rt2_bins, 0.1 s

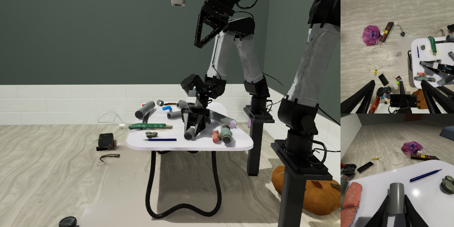R 290 64 18, 20 86 -47, 97 -24 -2, 30. L 275 275 315, 47 1 -88, 1 -100 -1, 95. Camera 294 938 319, 7 -96 -26, -100 -8 0

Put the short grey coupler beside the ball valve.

0 128 128 128 128 128 128 255 128 128 128 128 128 128 0
